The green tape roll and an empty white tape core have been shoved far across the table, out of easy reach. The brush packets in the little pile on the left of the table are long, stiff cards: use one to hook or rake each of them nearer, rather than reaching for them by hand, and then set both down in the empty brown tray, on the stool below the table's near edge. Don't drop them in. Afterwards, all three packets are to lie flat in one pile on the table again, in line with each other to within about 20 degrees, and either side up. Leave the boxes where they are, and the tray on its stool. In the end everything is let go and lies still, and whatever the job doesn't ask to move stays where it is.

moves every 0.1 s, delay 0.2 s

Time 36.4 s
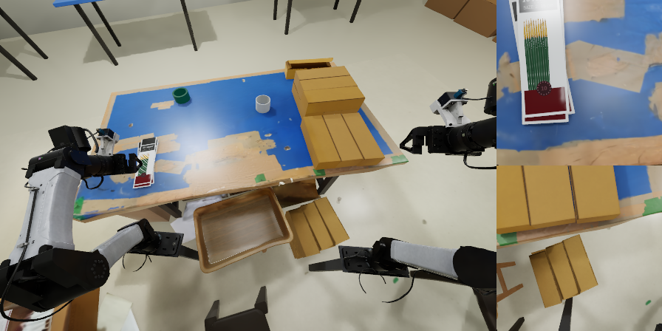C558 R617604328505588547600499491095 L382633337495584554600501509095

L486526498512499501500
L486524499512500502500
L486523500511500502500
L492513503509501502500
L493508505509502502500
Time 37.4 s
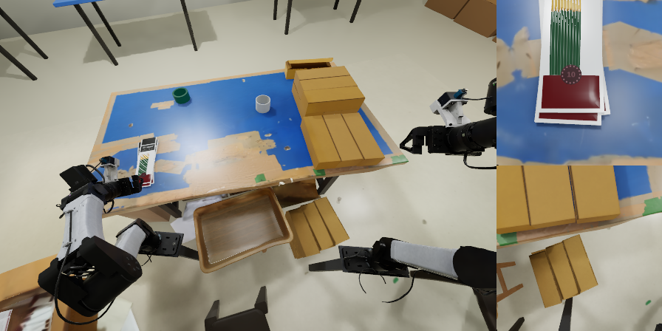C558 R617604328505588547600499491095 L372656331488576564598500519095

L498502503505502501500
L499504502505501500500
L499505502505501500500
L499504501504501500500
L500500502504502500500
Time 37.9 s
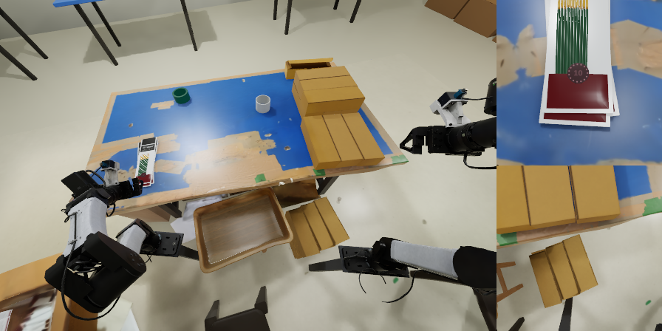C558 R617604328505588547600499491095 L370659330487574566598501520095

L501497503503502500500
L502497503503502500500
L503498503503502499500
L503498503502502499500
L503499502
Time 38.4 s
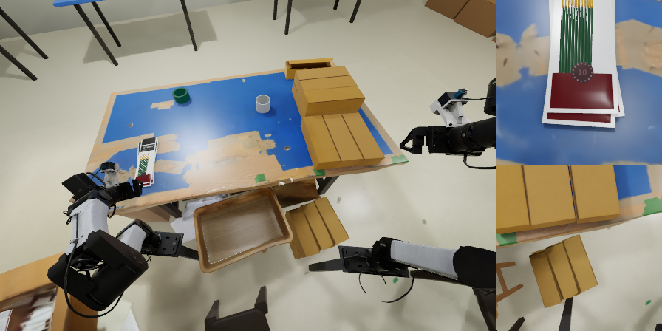C558 R617604328505588547600499491095 L369660330486573567598501520095

hold
hold
hold
hold
hold
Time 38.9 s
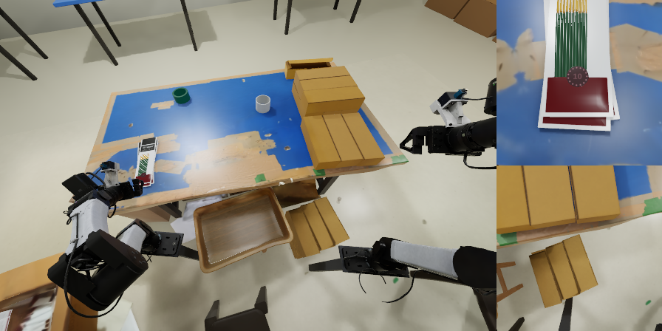C558 R617604328505588547600499491095 L370659331487572568598500519095

L497510511500500500495
L495519522500500500495
L493524529
L490525531501498502495
L485517530503496504495
L482508529505496506500
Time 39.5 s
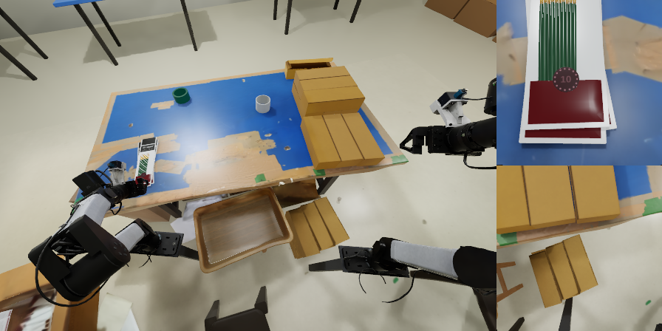C558 R617604328505588547600499491095 L371668336493575566599496515089

L483506525505496505500
L487501518504496505500
L490502513503497504500
L492504509502497503500
L494509506501497502500
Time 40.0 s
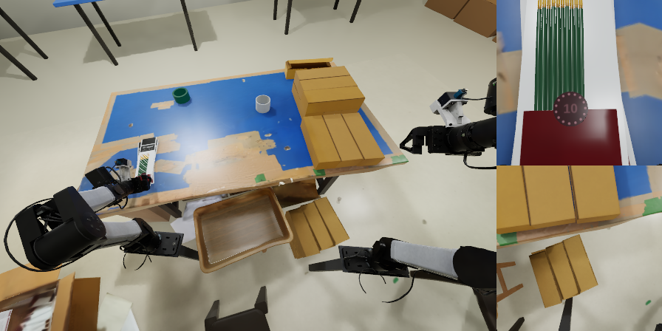C558 R617604328505588547600499491095 L368674344491573568599498516086

L496510504500497501500
L496508503
L495507503500498502500
L496509502
L496508501
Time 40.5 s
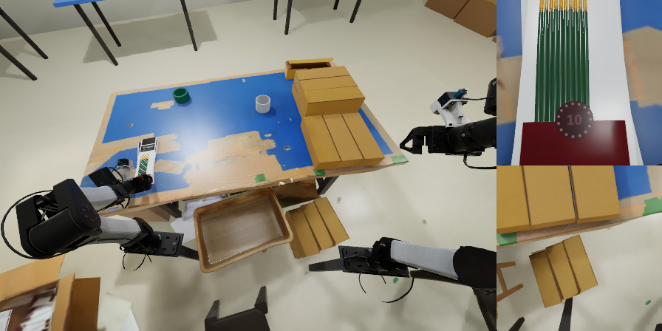C558 R617604328505588547600499491095 L368676345490572569599499516086

L497505501
L496502502
L497502501
L498503500
L498503499
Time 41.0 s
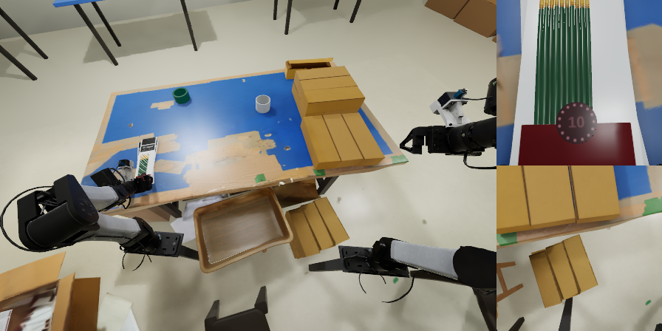C558 R617604328505588547600499491095 L367678346489571569599499516086

L498503499
L499502499
hold
hold
hold
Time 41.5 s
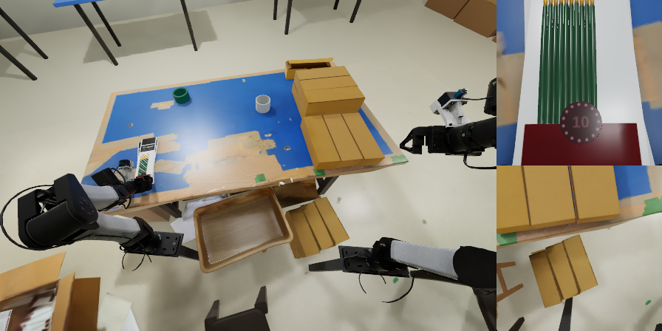C558 R617604328505588547600499491095 L367679346488572568598500517086

hold
L500500500500500500467
L500500500500500500467
L501500500500500499480
L500500500500500499480
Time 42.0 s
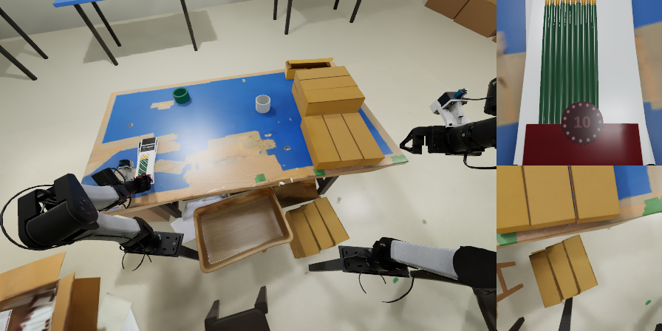C558 R617604328505588547600499491095 L366679346487572568598501518074

L500500500500500500480
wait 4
L500477503
L499455506
L496438519501503506490
L492435530501505511490
L493451535498507515490
L491463537497507519490
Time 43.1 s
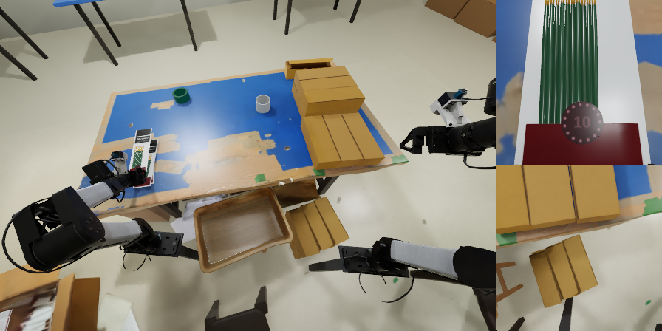C558 R617604328505588547600499491095 L365664351485568572599504516073

L488473538498507520490
L485476538499506521490
L484478533501505519490
L484476538503506521490
L483474543505507522490
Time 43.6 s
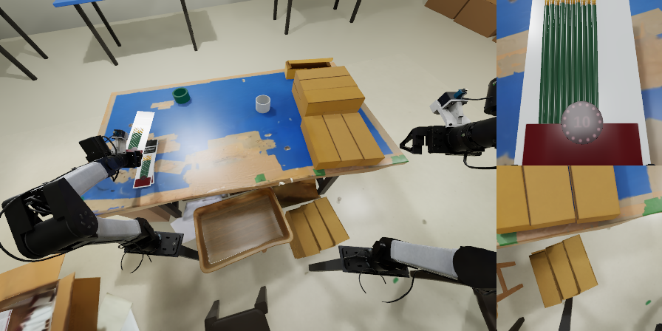C558 R617604328505588547600499491095 L363653366480567572597523505073

L484475542506507521490
L483475544507507521490
L483475546507507522490
L485476544507506521490
L485476546507507521490
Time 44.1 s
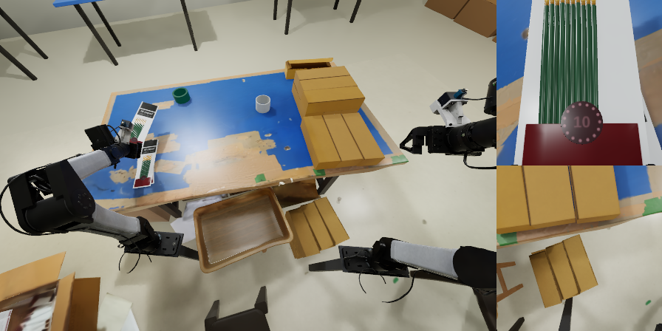C558 R617604328505588547600499491095 L359651379474562574591542496073

L484476547508507522490
L485477543508507520490
L486477545508507521490
L486476547508508522490
L487475545508507520490
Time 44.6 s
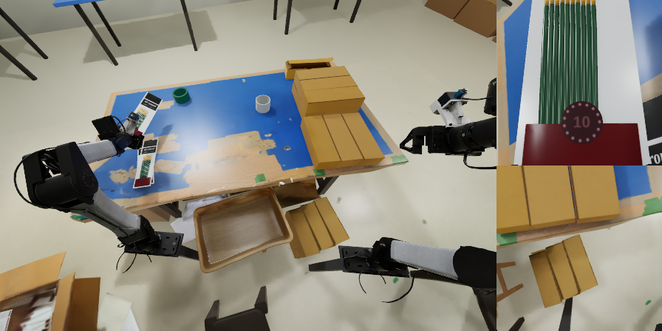C558 R617604328505588547600499491095 L355649394470555578579560489073

L487476545508507521490
L487476546507507522490
L488477543507507520490
L488478544507507520490
L488479544507508521490
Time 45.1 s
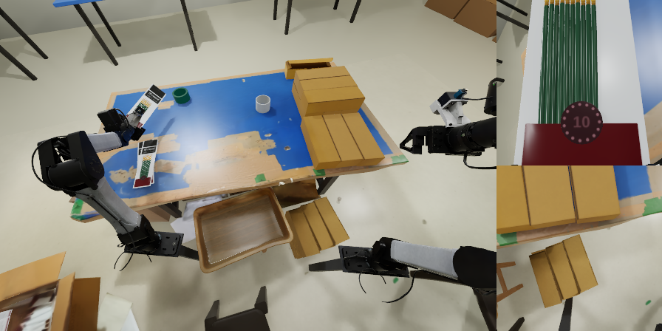C558 R617604328505588547600499491095 L351648409467545583563576484073

L490479542507507519490
L491480543506508520490
L492480545506508521490
L492480542506508519490
L493482542506509519490
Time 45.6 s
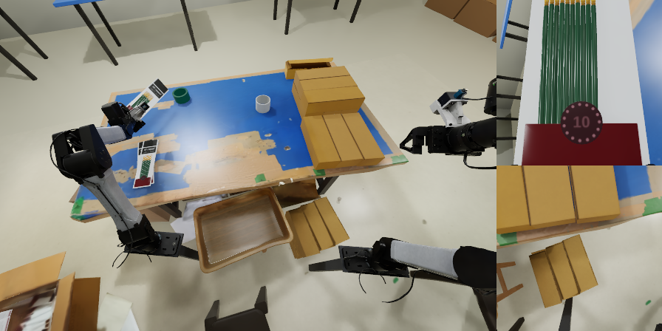C558 R617604328505588547600499491095 L347646424466536587545587481073

L493483543506509520490
L494483540506509518490
L494484540505509519490
L494485538505509518490
L494485537504508518490
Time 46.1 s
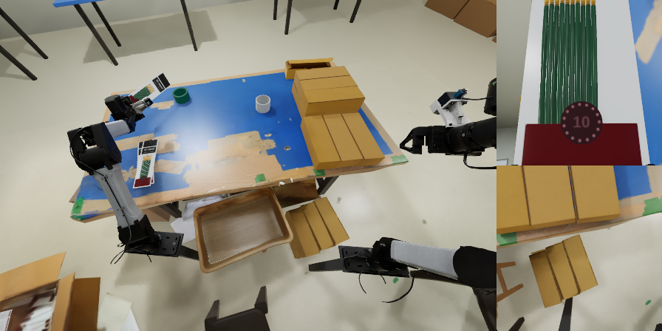C558 R617604328505588547600499491095 L343644440468526591524595481073

L496492524502506513490
L497496519501505511490
L497497517500505509490
L497496519501505509490
L497497517501504507490
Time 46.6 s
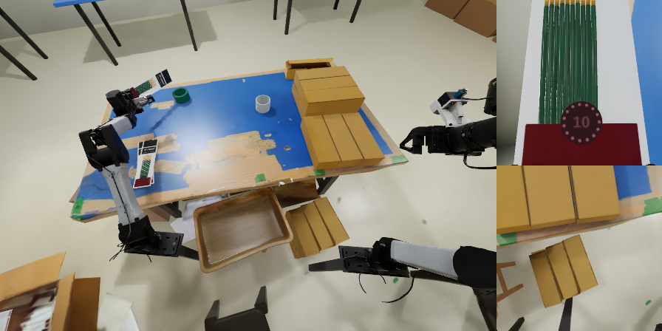C558 R617604328505588547600499491095 L341641451471517594505598484073

L498498513500503506490
L498499511500503505490
L498499510500503505490
L497498511501503505490
L498499511501503505490
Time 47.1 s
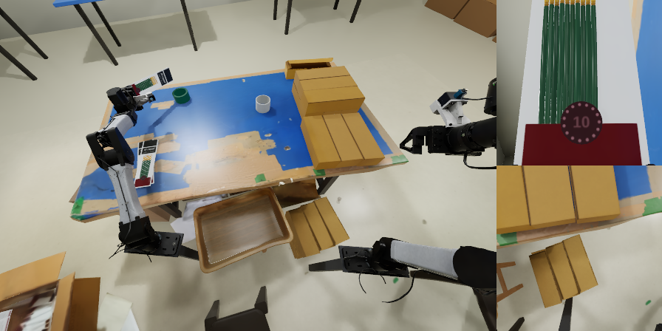C558 R617604328505588547600499491095 L341640457474514595497599484073

L499500507500502504490
L499501504
hold
L499498502
L499498501
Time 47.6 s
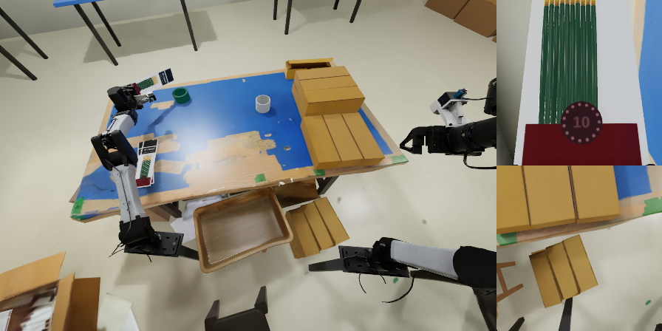C558 R617604328505588547600499491095 L340640460475514596493598484073

L499498501
L499498501
L500498501
L500498501
hold
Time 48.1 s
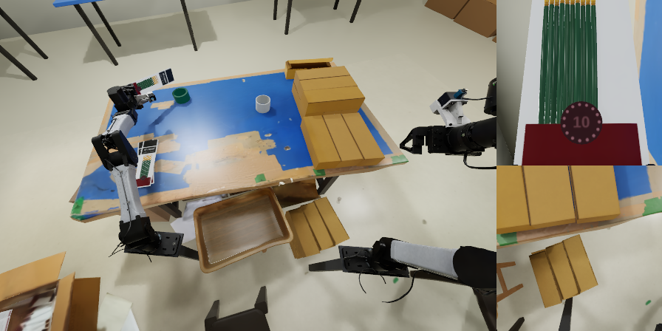C558 R617604328505588547600499491095 L341640460476513596492598484073

hold
hold
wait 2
L502514494
L503528489501498500490
L503527489
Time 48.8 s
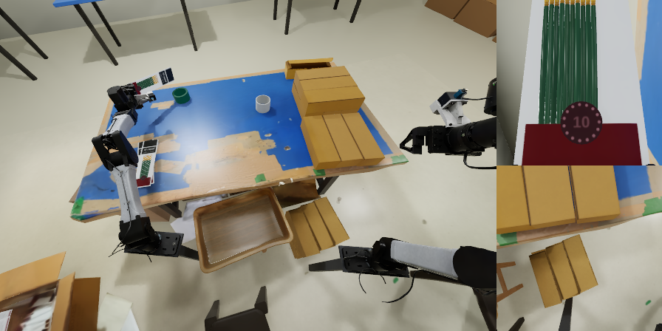C558 R617604328505588547600499491095 L341640460476513596492599485073

L503513493504498501490
L500492499510499503490
L499489499509499503490
L505498497505501502490
L512505496502503501490
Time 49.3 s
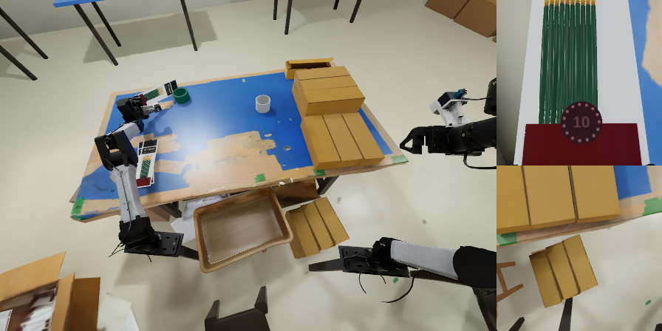C558 R617604328505588547600499491095 L341655458476516596493598482073

L517505499501508501490
L521498503502513501490
L523490511504520501490
L524491516503525500490
L526495514502528500490
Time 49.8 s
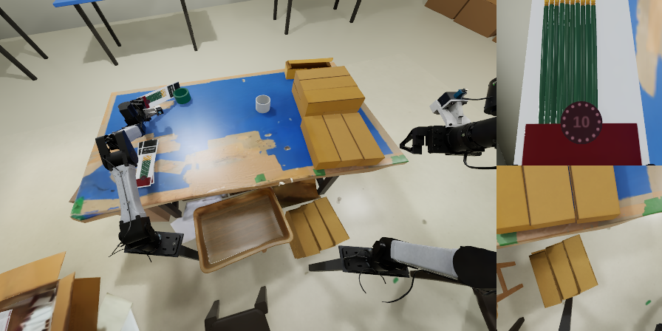C558 R617604328505588547600499491095 L345658457482514597491598484073

L528504506498530499490
L529512493495530499490
L533515486495531498490
L535515480495532498490
L537513478496532498490
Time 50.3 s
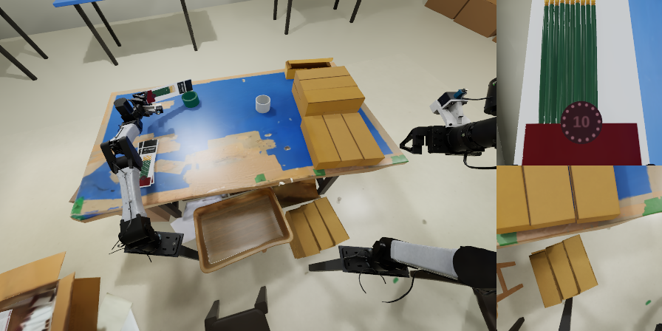C558 R617604328505588547600499491095 L353653462514508599486599494073

L536513473496533498490
L534513469496532498490
L531513465496532498490
L529513462496532498490
L524511455496530498490
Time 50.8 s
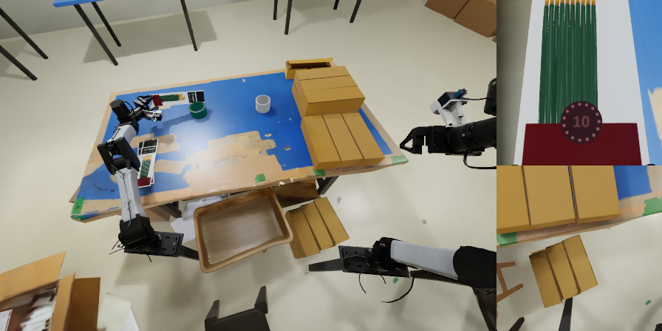C558 R617604328505588547600499491095 L365654455549509587484599499073

L520509449496527498490
L513505459496519498490
L506486459500511499490
L501472458504504501490
L500473456504501501490
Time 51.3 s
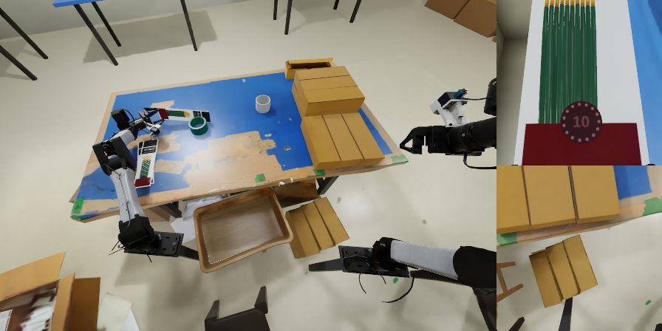C558 R617604328505588547600499491095 L371665441571512569487599496073

L495471458506499502490
L493473458507498502490
L494477459506498502490
L495478458505497502490
L496478457505497502490
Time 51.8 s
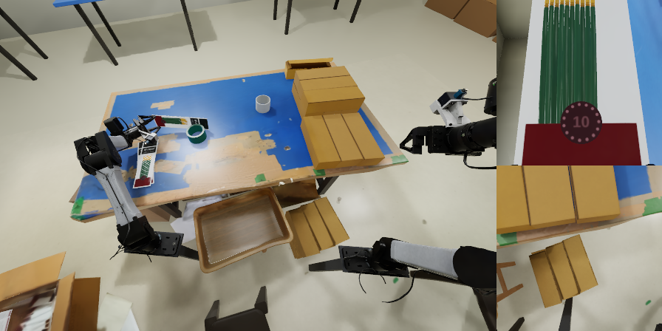C558 R617604328505588547600499491095 L370664424570512570488599495073

L498479464505498502490
L498459474505497502490
L498441483504496502490
L512428495503494501490
L522424507502492501490
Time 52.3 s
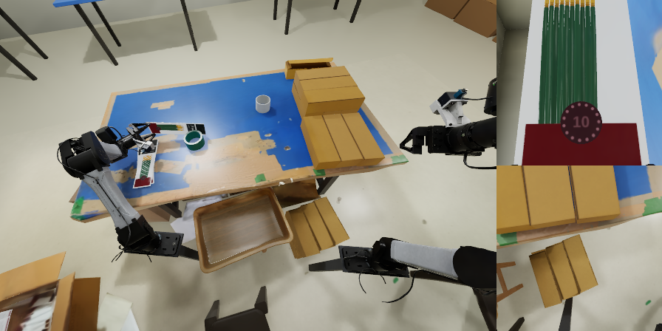C558 R617604328505588547600499491095 L368660411566511574487599497073

L532450515499492499490
L541477520496493497490
L542496521494493496490
L528502514494492496490
L524498515496491498490
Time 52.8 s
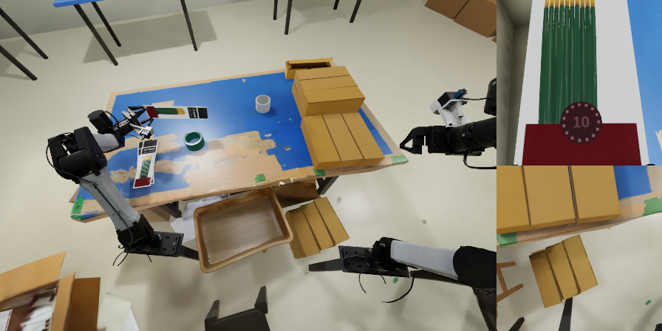C558 R617604328505588547600499491095 L379639416562508578484599502073

L526496516497491498490
L531495519498491498490
L527494515498493498490
L528494517499493499490
L526494519499492499490
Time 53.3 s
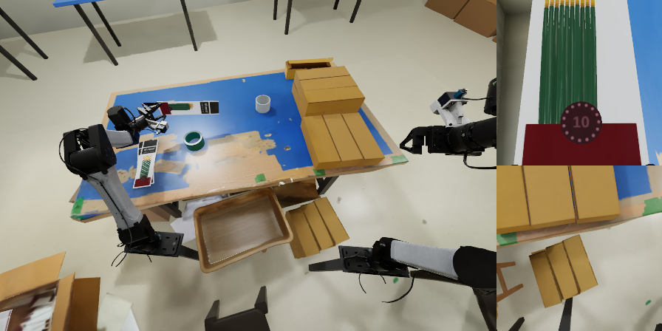C558 R617604328505588547600499491095 L390640422558510581485599498073

L530493523499491499490
L523496519499492499490
L526501519498493499490
L526504520497492498490
L530504524497491498490
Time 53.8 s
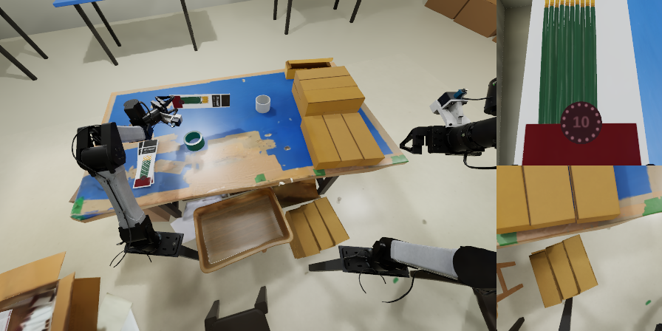C558 R617604328505588547600499491095 L406637430555509583484599499073

L523503519496492498490
L526504518496493498490
L526504519496492499490
L530504523496491499490
L523506518496492499490
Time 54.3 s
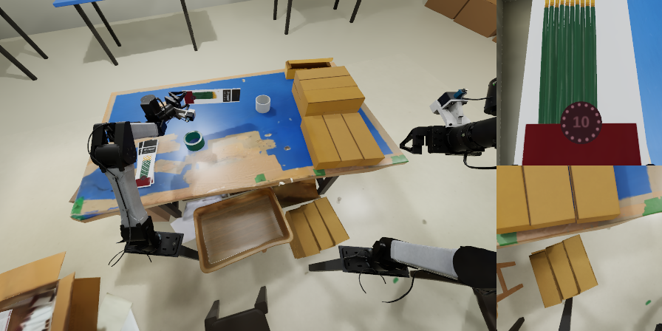C558 R617604328505588547600499491095 L419637437551509585484599499073

L526506518496493499490
L526507519495492499490
L530505523496492499490
L523505518496492499490
L526506517496493499490
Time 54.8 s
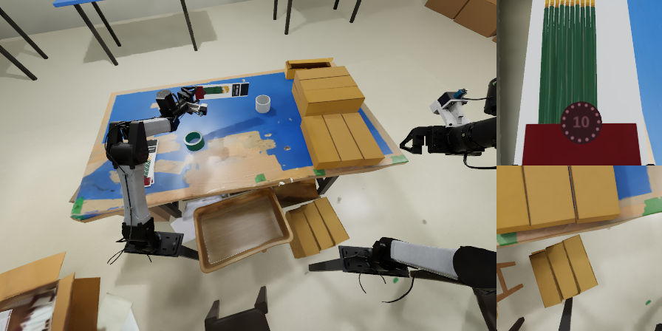C558 R617604328505588547600499491095 L431636445547509588484599499073

L526507518495492499490
L528506522496492499490
L524507517495493499490
L521508514495493499490
L516509512495493499490
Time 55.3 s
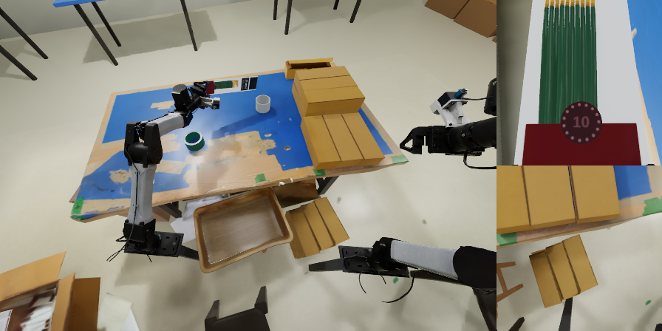C558 R617604328505588547600499491095 L443635453542509590484599498073

L513508512496493499490
L511507510496494499490
L510508508496495499490
L508506506496496499490
L507506505496496499490
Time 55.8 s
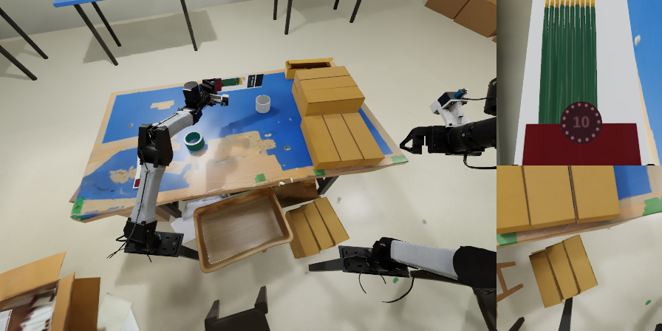C558 R617604328505588547600499491095 L453636458539509592484599497073

L506506504496496499490
L507505504497497499490
L508505504497497499490
L506505503497497499490
L503506502497497499490
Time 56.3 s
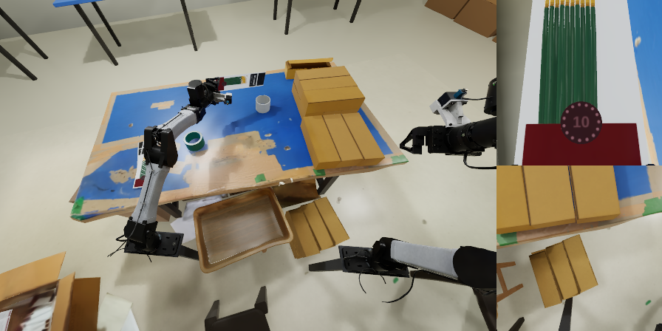C558 R617604328505588547600499491095 L456636460537510592484599496073

L501506500497498499490
L500505500498498499490
L500503500
L500503500
L500503500
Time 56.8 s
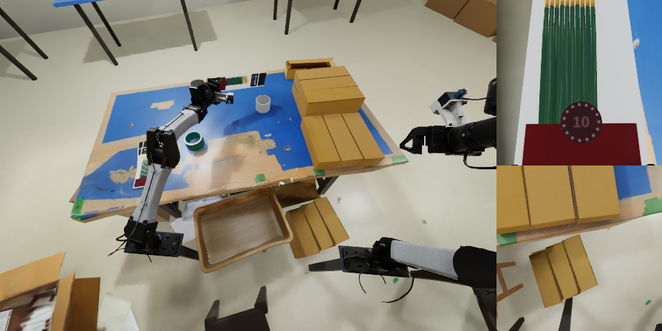C558 R617604328505588547600499491095 L457637461536511593484599495073

L501503500
L501502500
hold
hold
hold
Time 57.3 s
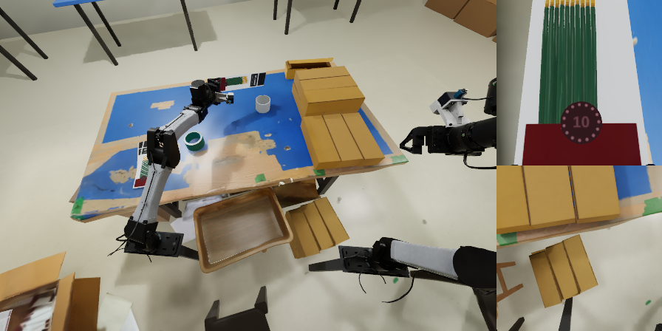C558 R617604328505588547600499491095 L457637461535512593485599493073

hold
hold
L500498500
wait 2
L501513496
L502528492500501500490
L502528492
L503525494
L502514498506501499490
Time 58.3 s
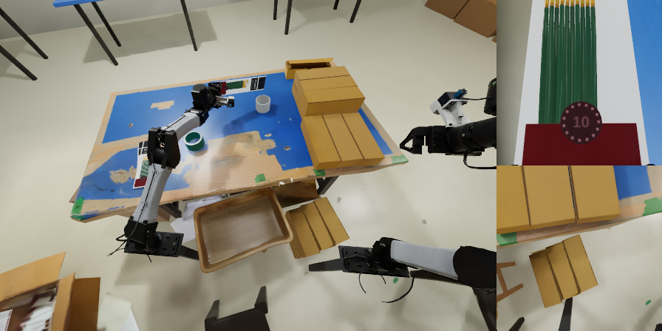C558 R617604328505588547600499491095 L457646460535515593484598490073

L502511499506501499490
L506520492503503500490
L511522485501505500490
L519513482501511500490
L526499482503517500490
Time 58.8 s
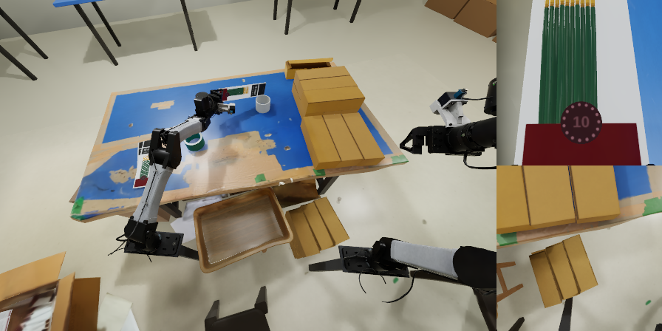C558 R617604328505588547600499491095 L458653458535514593484598491073

L530483484505523499490
L532483483505527499490
L533485478504530499490
L533488474504532499490
L530498464502533500490
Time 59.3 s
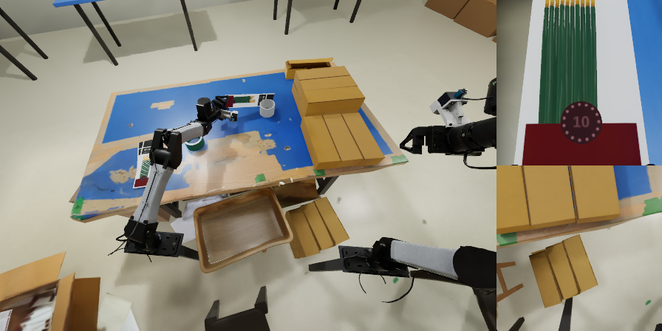C558 R617604328505588547600499491095 L466657453553514584484598494073

L526503458501533500490
L518506451500531500490
L512502447501530500490
L507488454503524499490
L503472454507523499490
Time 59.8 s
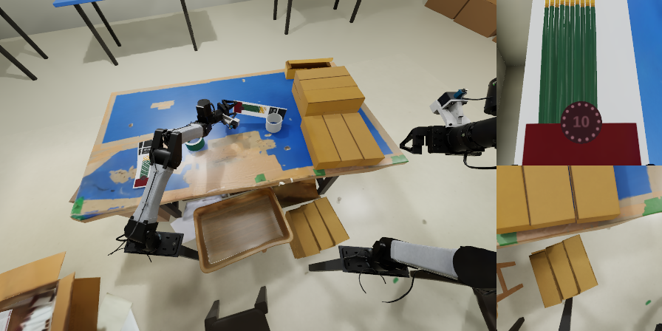C558 R617604328505588547600499491095 L477661441579514560485599497073

L501473449506522499490
L498473451506520498490
L493473455507516498490
L490472461508513497490
L489474464507511498490
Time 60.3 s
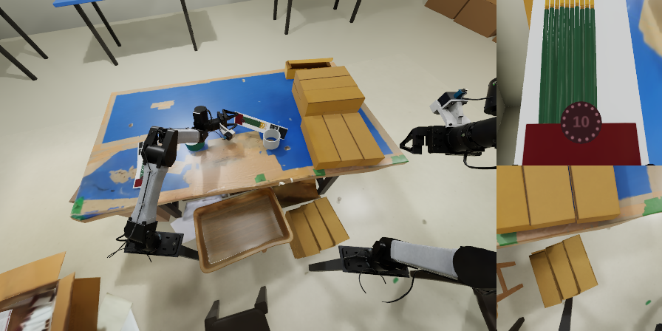C558 R617604328505588547600499491095 L478664424590515540485599498073

L490473470507509498490
L492474477507508498490
L493475480507508498490
L494477481506509499490
L494479481505509499490
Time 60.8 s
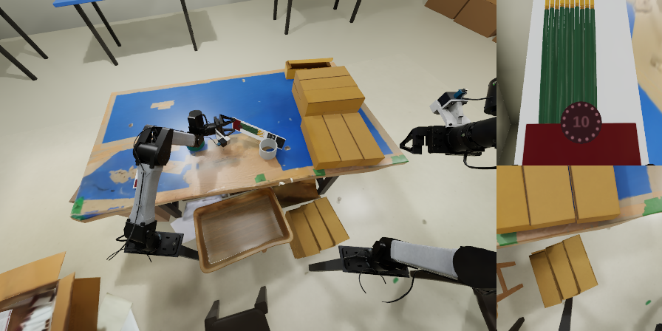C558 R617604328505588547600499491095 L475662414594513532486599501073

L495479482504509499490
L495481482503509499490
L495482482503509499490
L495483483503509499490
L495483486502507500490
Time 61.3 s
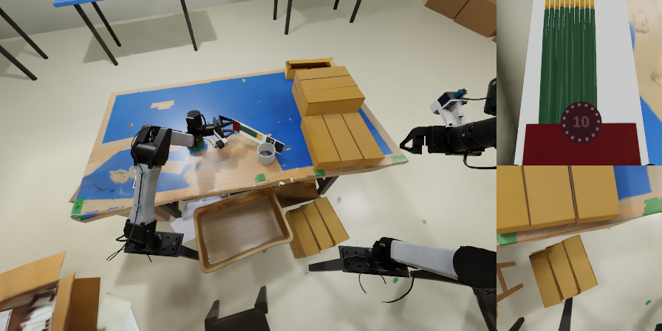C558 R617604328505588547600499491095 L475661410596511525487599504073

L495484488502505500490
L495484490501504500490
L495484492501503500490
L495485492501503500490
L495485493501503500490
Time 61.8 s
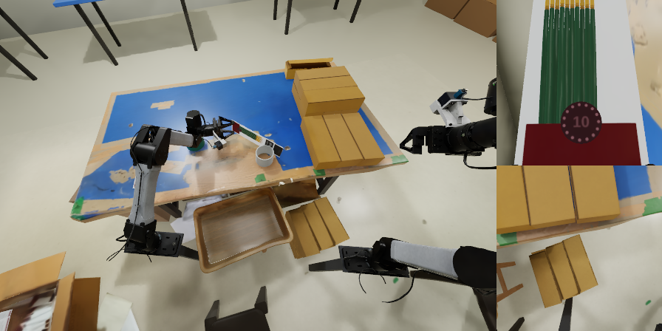C558 R617604328505588547600499491095 L475661408597511521488599506073

L495486494
L497491496
L499499497
L500504498
L500504499
